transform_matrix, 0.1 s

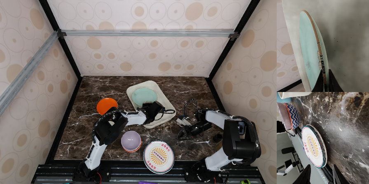R 177 -189 72, -23 75 -62, 17 -60 -78, 40. L 415 -7 57, 82 5 -57, -56 -8 -82, 9. Camera -125 52 874, 63 0 -77, 1 -100 0
right matrix: 0.959 0.170 -0.226 0.177 0.282 -0.599 0.750 -0.189 -0.008 -0.783 -0.622 0.072; gripper: 0.040
left matrix: 0.081 -0.562 0.823 0.415 -0.996 -0.077 0.045 -0.007 0.038 -0.824 -0.566 0.057; gripper: 0.009

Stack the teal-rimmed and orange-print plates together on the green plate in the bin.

right matrix: 0.966 0.151 -0.210 0.137 0.258 -0.474 0.842 -0.184 0.028 -0.867 -0.497 0.067
left matrix: 0.091 -0.616 0.782 0.403 -0.995 -0.025 0.097 0.008 -0.040 -0.787 -0.616 0.021; gripper: 0.000
